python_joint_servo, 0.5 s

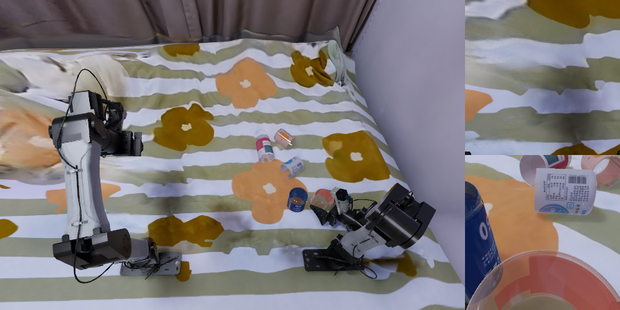R joints -49 88 12 -12 -74 -87, 210 -307 30, 74 62 -28, 64 -77 -2, 91. L joints 12 78 100 -85 6 12, 276 352 298, 45 -1 -89, -1 -100 1, 92. Camera -156 39 899, 55 -1 -83, -2 -100 0
right.servo_j([-0.858, 1.539, 0.214, -0.215, -1.290, -1.517])
right.gripper.move(0.091)
left.servo_j([0.216, 1.370, 1.746, -1.492, 0.111, 0.203])
left.gripper.move(0.092)

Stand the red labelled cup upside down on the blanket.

right.servo_j([-0.840, 1.334, 0.299, -0.483, -1.284, -1.479])
right.gripper.move(0.092)
